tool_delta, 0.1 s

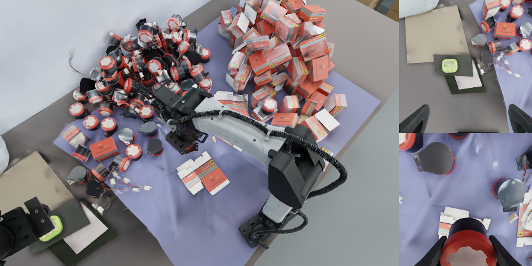R -47 674 292, -11 99 9, 67 1 74, 50. L -355 501 41, -26 89 38, 85 2 53, 94. Camera 800, 0 90 43, 100 0 0

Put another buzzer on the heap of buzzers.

R528465507499506500494 L500500500500500500501
